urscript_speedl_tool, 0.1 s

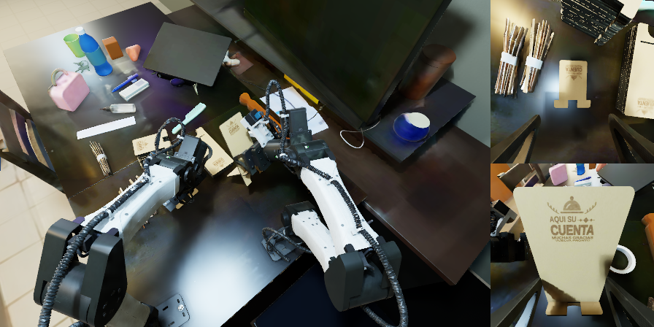R 10 595 417, -70 59 41, 60 18 78, 89. L -188 680 343, -28 90 33, 65 -8 75, 93. Camera 767, 1 85 53, 100 -1 0

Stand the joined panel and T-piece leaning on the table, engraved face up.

speedl(in_tool([-0.150, 0.003, 0.016, 0.01, -0.01, -0.14]), a=5) # right
rq_move(44) # right
speedl(in_tool([-0.029, 0.024, 0.036, 0.05, 0.07, 0.10]), a=5) # left
rq_move(0) # left
